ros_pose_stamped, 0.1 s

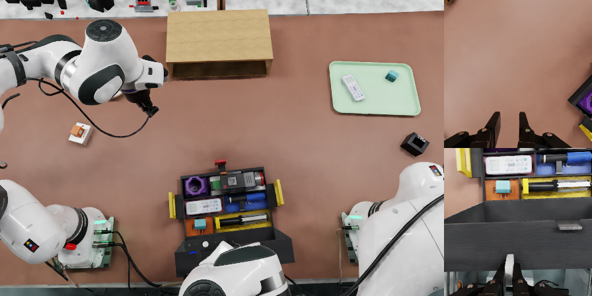R -141 53 270, 2 1 -100, 9 -100 -1, 11. L 346 254 271, -1 1 -100, -70 -71 0, 26. Camera -57 17 1048, 33 0 -94, -2 -100 0
right_pose: {position: {x: -0.1408, y: 0.0526, z: 0.2700}, orientation: {x: -0.999, y: -0.047, z: -0.008, w: 0.005}}
right_gripper: {position: 0.0111}
left_pose: {position: {x: 0.3455, y: 0.2542, z: 0.2709}, orientation: {x: -0.926, y: 0.378, z: 0.004, w: 0.002}}
left_gripper: {position: 0.0255}

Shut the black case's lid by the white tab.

right_pose: {position: {x: -0.1072, y: 0.0552, z: 0.2870}, orientation: {x: -0.999, y: -0.051, z: 0.000, w: 0.002}}
right_gripper: {position: 0.0002}
left_pose: {position: {x: 0.3456, y: 0.2543, z: 0.2710}, orientation: {x: -0.926, y: 0.378, z: 0.004, w: 0.002}}
left_gripper: {position: 0.0253}
